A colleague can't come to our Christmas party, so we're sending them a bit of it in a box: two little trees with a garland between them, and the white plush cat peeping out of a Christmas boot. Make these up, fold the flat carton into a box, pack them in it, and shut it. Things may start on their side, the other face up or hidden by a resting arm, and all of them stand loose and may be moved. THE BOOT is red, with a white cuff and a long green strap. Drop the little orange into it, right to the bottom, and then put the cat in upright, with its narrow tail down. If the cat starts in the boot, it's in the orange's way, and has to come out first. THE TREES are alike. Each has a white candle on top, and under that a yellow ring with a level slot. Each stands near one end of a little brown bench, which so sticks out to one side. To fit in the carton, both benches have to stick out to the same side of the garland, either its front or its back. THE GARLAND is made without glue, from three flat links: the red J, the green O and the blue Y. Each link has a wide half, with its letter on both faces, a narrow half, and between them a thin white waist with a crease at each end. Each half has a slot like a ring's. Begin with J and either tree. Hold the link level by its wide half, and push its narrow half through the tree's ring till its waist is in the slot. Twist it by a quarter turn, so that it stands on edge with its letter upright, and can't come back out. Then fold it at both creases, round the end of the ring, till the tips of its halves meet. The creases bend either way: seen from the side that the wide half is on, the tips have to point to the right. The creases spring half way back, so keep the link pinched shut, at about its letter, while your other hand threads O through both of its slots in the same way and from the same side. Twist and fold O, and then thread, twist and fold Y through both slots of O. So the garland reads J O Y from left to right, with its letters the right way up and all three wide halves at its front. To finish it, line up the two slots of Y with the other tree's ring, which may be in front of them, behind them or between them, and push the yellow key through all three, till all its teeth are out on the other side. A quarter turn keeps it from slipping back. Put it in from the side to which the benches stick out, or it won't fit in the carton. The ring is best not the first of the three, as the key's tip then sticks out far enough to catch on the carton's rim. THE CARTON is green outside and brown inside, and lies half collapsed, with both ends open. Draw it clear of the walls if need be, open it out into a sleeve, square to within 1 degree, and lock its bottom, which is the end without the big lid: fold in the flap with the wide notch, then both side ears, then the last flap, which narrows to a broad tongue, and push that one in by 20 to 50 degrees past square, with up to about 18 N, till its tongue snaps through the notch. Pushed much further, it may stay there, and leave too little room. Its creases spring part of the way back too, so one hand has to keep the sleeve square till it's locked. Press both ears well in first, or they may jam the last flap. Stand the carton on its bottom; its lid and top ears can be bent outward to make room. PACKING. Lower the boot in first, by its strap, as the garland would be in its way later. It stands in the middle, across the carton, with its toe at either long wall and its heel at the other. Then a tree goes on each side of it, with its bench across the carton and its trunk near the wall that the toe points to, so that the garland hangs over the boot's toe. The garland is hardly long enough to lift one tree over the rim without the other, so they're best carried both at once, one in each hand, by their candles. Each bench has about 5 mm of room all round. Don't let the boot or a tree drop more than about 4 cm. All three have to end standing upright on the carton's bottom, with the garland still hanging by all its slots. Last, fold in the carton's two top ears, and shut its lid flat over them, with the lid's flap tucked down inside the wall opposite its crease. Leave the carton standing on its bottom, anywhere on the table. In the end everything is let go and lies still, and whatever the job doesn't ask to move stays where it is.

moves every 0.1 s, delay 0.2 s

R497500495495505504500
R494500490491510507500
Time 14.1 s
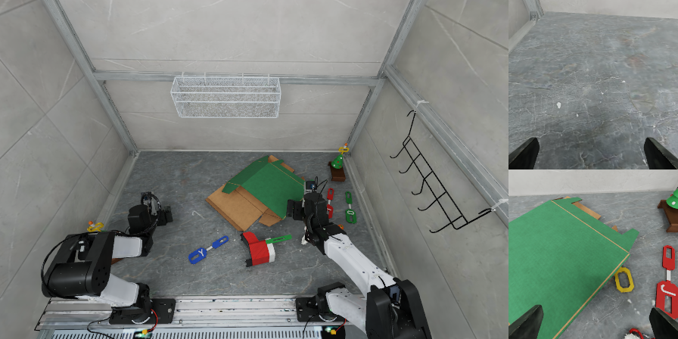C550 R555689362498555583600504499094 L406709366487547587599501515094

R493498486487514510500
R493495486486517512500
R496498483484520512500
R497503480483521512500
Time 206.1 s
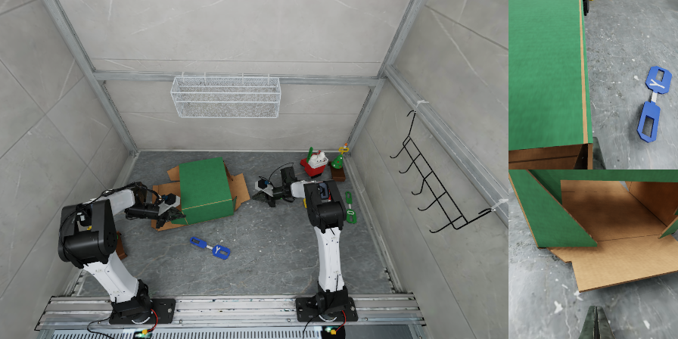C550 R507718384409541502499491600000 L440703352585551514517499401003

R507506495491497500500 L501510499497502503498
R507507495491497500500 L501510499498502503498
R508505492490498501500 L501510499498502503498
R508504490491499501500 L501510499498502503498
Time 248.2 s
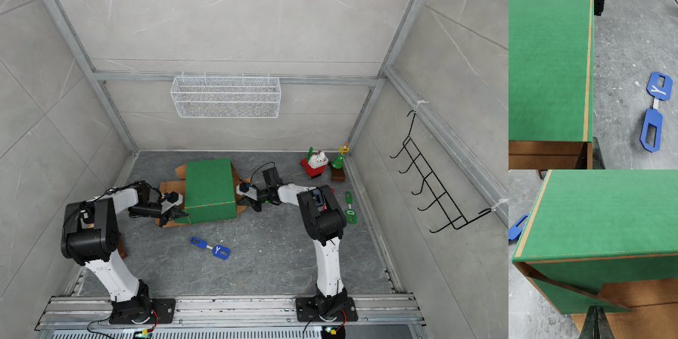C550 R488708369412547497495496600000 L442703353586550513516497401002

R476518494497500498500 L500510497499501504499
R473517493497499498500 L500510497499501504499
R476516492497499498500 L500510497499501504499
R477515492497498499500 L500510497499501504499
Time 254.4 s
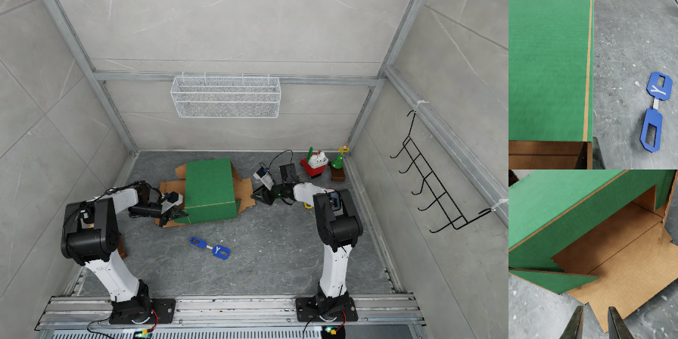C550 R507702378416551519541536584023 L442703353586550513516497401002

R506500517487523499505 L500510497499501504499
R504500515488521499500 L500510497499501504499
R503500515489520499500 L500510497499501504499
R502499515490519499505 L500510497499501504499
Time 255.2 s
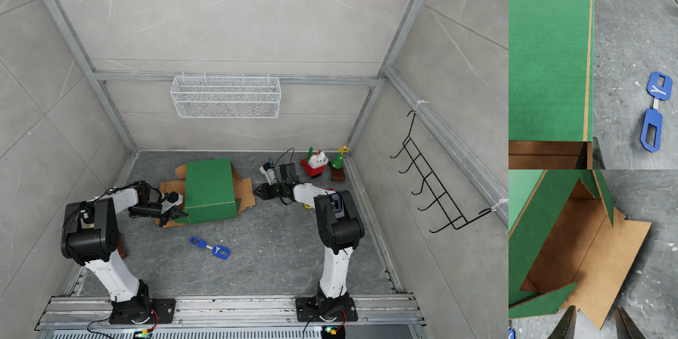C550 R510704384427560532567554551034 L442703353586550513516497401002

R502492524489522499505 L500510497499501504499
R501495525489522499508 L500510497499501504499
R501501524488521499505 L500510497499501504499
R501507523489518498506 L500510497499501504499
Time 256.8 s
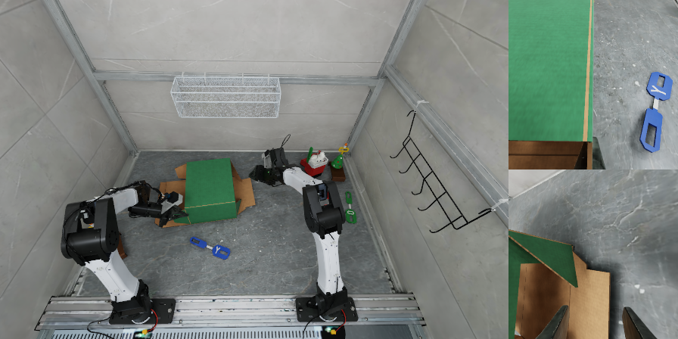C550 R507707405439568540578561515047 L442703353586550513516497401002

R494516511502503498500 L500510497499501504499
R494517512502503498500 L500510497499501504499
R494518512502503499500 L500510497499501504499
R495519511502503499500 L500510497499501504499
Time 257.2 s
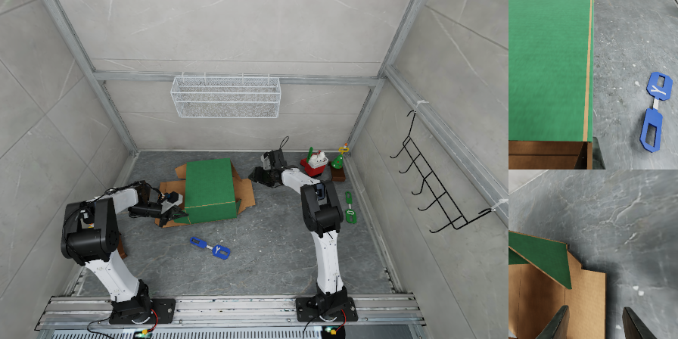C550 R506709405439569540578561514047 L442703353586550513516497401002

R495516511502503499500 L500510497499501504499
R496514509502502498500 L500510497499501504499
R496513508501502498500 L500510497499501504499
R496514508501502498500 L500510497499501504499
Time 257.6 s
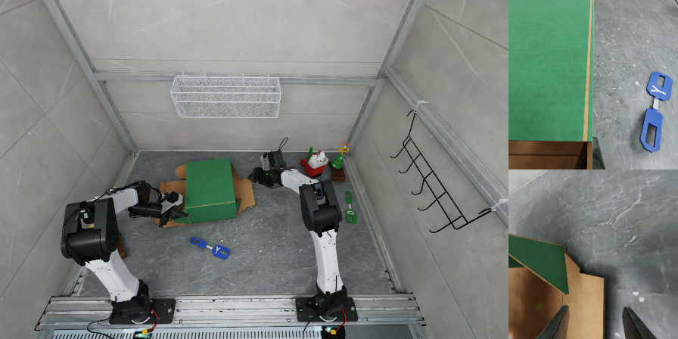C550 R506710406439568541578561514047 L442703353586550513516497401002

R496514507501502498500 L500510497499501504499
R496513508501502498500 L500510497499501504499
R496513508501502498500 L500510497499501504499
R497513508501502498500 L500510497499501504499
R496513508501502498500 L500510497499501504499
R496513508501502498500 L500510497499501504499
R496512508501502498500 L500510497499501504499
R497512508501502498500 L500510497499501504499
R496512508501502498500 L500510497499501504499
R496512508501502498500 L500510497499501504499
R496512508501502498500 L500510497499501504499
R496512508501502498500 L500510497499501504499
R496512508501502498500 L500510497499501504499
R497510507 L500510497499501504499
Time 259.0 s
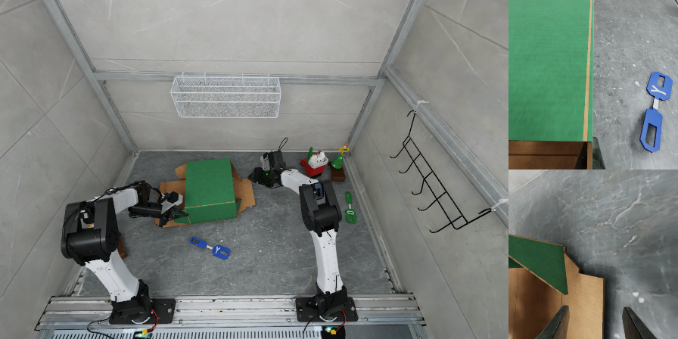C550 R506711407439568541578561514047 L442703353586550513516497401002

R498504505 L500510497499501504499
R500498505 L500510497499501504499
R500495505 L500510497499501504499
R500495504 L500510497499501504499
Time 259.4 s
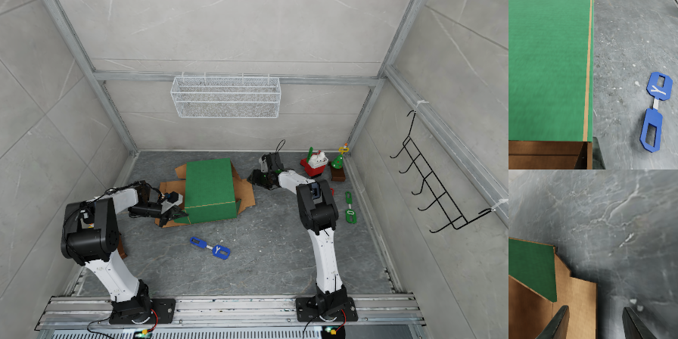C550 R505715407441570540579559513047 L442703353586550513516497401002

R500496504 L500510497499501504499
R500496503 L500510497499501504499
R500496503 L500510497499501504499
R500497503 L500510497499501504499
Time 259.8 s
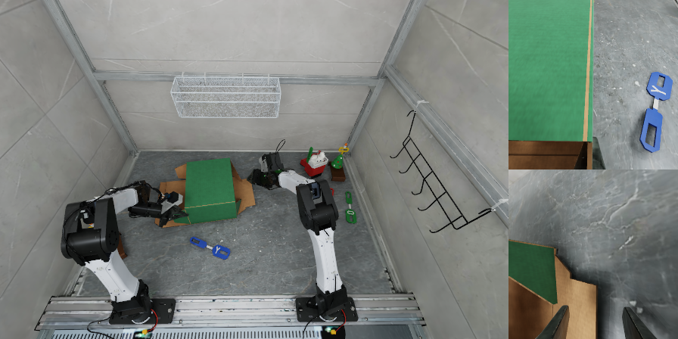C550 R505715408441569541579559513047 L442703353586550513516497401002

R500497503 L500510497499501504499
R500497502 L500510497499501504499
R500498502 L500510497499501504499
R501498502 L500510497499501504499
R496498504 L500510497500501504499
R492499507 L500510498500501504499
R488500509501499500500 L501510498501501504499
R486503507 L501510498501501504499
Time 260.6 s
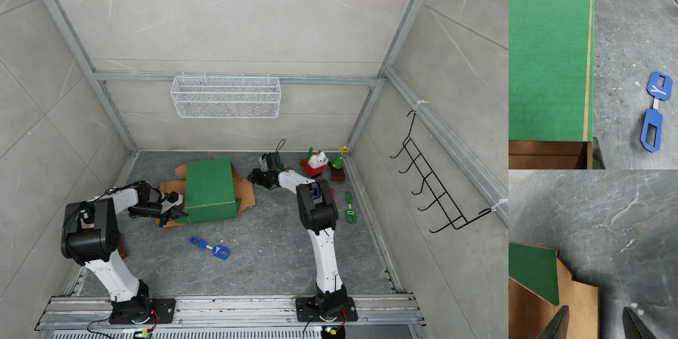C550 R504714409441569542579560514047 L442703353586550513516497401002

R486504502 L501510498501501504499
R488505497 L501510499500501504499
R491504495497500499500 L501510499500501504499
R495504496497501499500 L501510499500501504499
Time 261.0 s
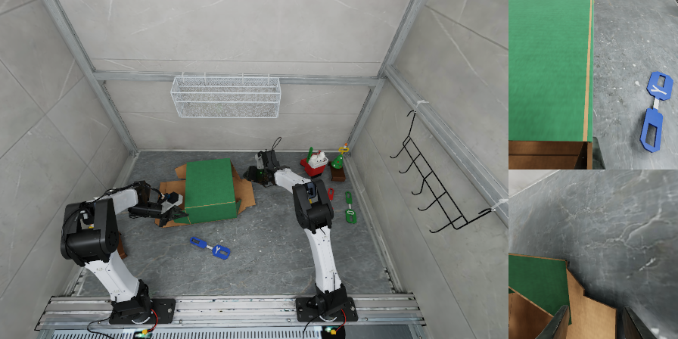C550 R499713411440567543579560517047 L442703353586550513516498401002

R493503496497500500500 L501510499500501504499
R490503495 L501510499500501504499
R488503495 L501510499500501504499
R486502494 L501510498500502504499
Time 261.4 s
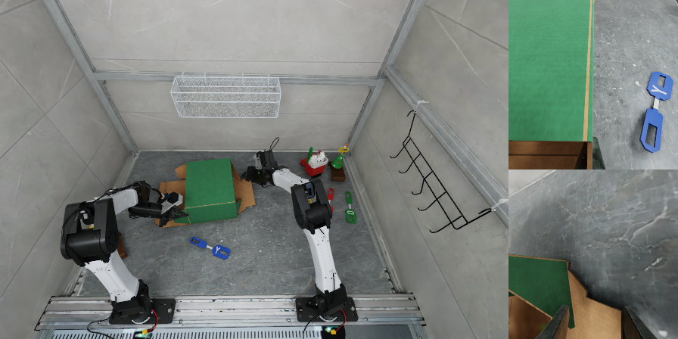C550 R498714411441568544579559515047 L442703353586550513517498401002

R487501493498498501500 L501510498500502504499
R488501493498498501500 L501510498501502504499
R488500493498497502500 L501510498500502504499
R488500492498497502500 L501510498500502504499
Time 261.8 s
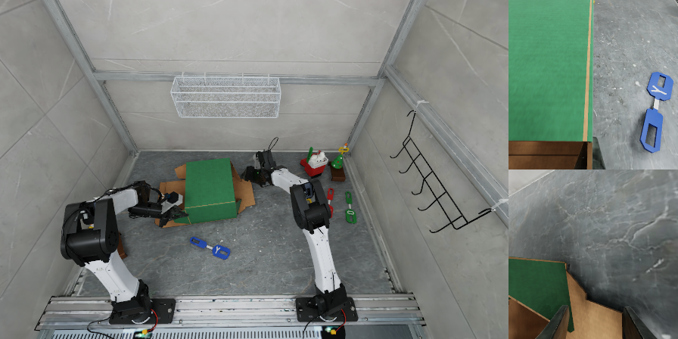C550 R498714412443569544580558514047 L442703353586550513517498401002

R488500493498497502500 L501510498500502504499
R488500493498497502500 L501510498500502504499
R488500493498497502500 L501510498500502504499
R488500493498497502500 L501510498500502504499
R488500492498497502500 L501510498500502504499
R489500492498496502500 L501510498500502504499
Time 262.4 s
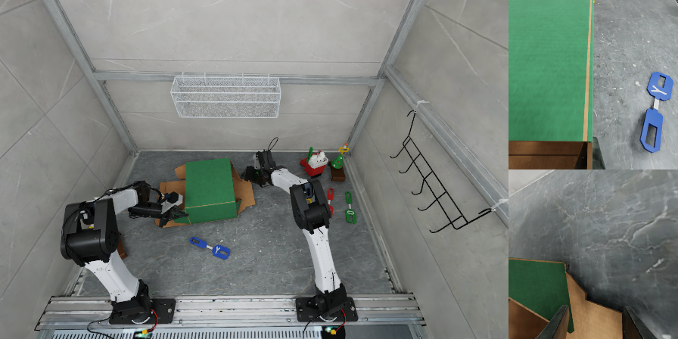C550 R498714412443569544580558513047 L442703353586550513517498401002

R490500493498496502500 L501510498500502504499
R491500493498497502500 L501510498500502504499
R492500494498497502500 L501510498500502504499
R493500494499497502500 L501510498500502504499
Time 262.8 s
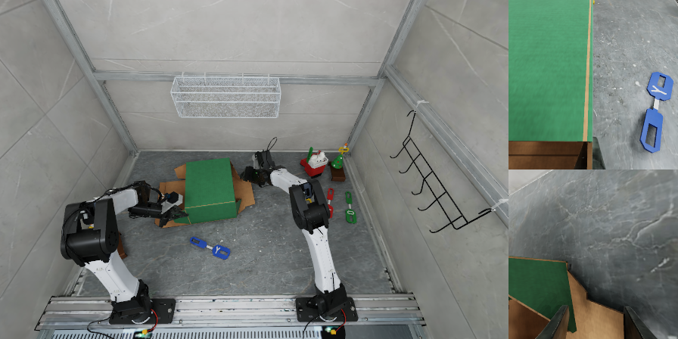C550 R497714412443569544580558513047 L442703353586550513517498401002

R493499494499497502500 L501510498500502504499
R493500494499497502500 L501510498500502504499
R493500494498497502500 L501510498500502504499
R493500494499497502500 L501510498500502504499
R493500494499497502500 L501510498500502504499
R493500494499497502500 L501510498500502504499
R493500494499497502500 L501510498500502504499
R493500494499497502500 L501510498500502504499
R493500494499497502500 L501510499500502504499
R493500494499497502500 L501510498500502504499
R494500495499498501500 L501510498500502504499
R490498494 L501510498500502504499
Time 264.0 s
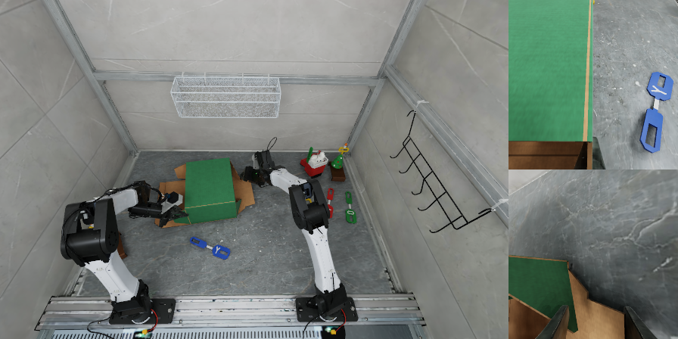C550 R496714411442569543580559514047 L442703353586550513517498401002

R486496494 L501510498500502504499
R484494494499499500500 L501510498500502504499
R483491494 L501510498500502504499
R483489493500498501500 L501510498500502504499
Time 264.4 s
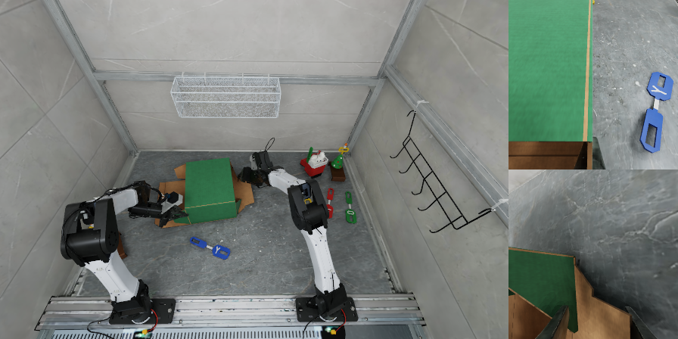C550 R493714409440569541579560514047 L442703353586550513517498401002

R483488494501498502500 L501510498500502504499
R483486494501497502500 L501510498500502504499
R481484492501496503500 L501510498500502504499
R477482490502495503500 L501510497502502505499
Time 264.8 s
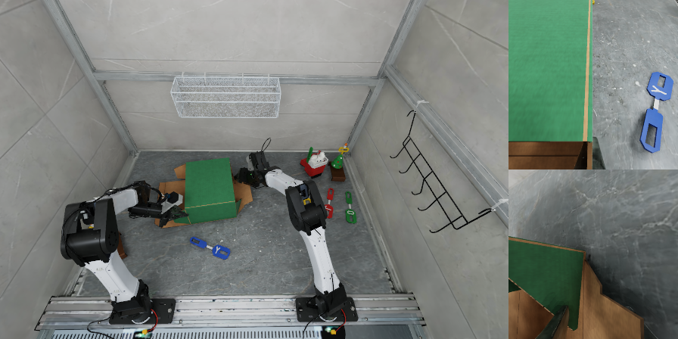C550 R490714408440569540579560515047 L442703353586550513517498401002

R474481487502494504500 L501511496504502505499
R470479485502494505500 L501511495506501505499
R468478483501493505500 L501511495507502505499
R467477482501493505500 L501511495507502505499
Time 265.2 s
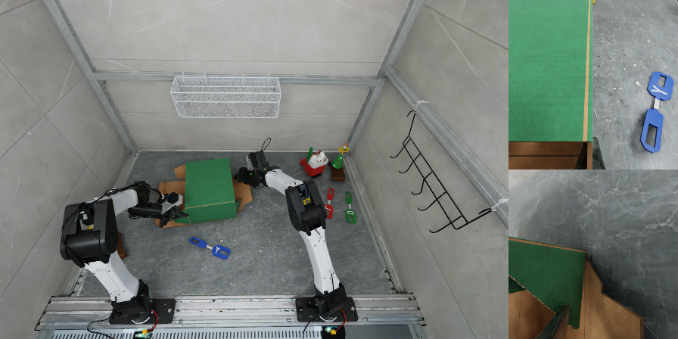C550 R489713408440569541579560515047 L442703353586550515517500401002

R466476480501492505500 L501511496507502505499
R466476478501492505492 L501511496505502505499
R466477477500492505492 L501510497504502505499
R467480477500492504491 L501510498502502504499
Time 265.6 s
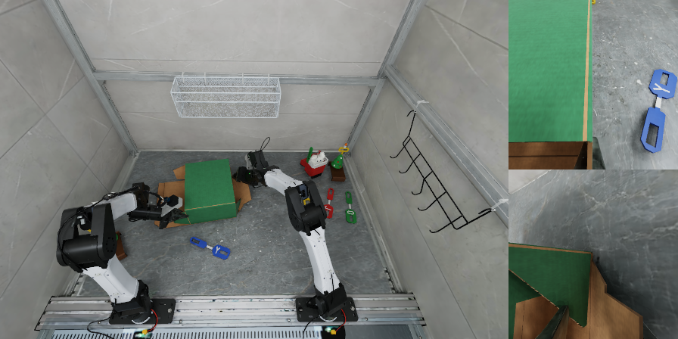C550 R487710408438567541577561517042 L442703351585550518517506402002

R469484477499492504495 L501510499502502504499
R474487478498493503495 L501510499502502504499
R477486481499494503500 L501510499502502504499
R477483480499494503500 L501510499502502504499
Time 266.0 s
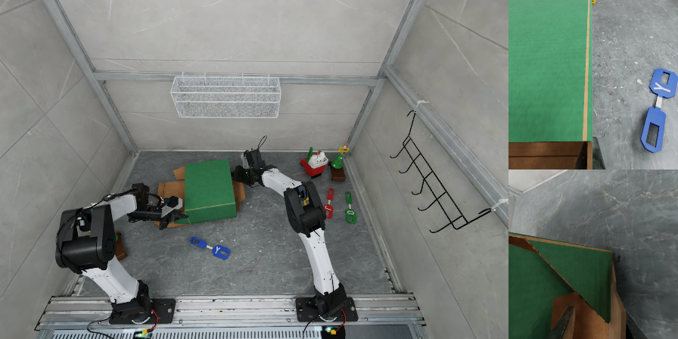C550 R484707406437566541576562519035 L442703351585550518518506402002

R476481480499494504500 L501510499502502504499
R475479480499494504495 L501510498502502504499
R474477479499494504495 L501510498501502504499
R474477479499493504500 L501510498501502504499
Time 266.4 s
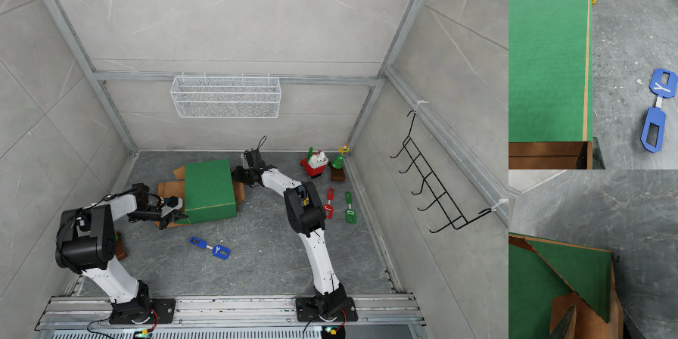C550 R484708406437566541577561519033 L442703351585550518518506402002

R473477479499493504500 L501510499502502504499
R473477479499493504500 L501510499502502504499
R473477479499493504500 L501510499502502504499
R474477479499493505500 L501510498502502504499
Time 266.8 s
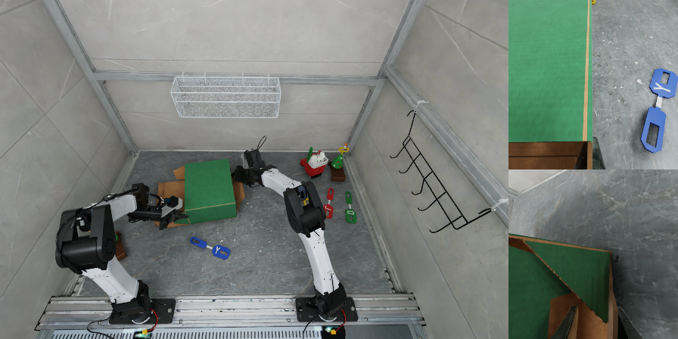C550 R484708406438566541577561518031 L442703351585550518518506402002

R474477479499492505500 L501510498501502504499
R474477479499492505500 L501510498501502504499
R474477479500492505500 L501510499501502504499
R474477479500492505500 L501510499502502504499
R474477479499492505500 L501510499502502504499
R473475479499492505500 L501510500500502504499
R472472478499492504500 L501510501498502504499
R472469478499492504495 L500510502496502503499
R472467477499492505495 L500510503495502503499
R472465478499491505495 L500510503494502503499
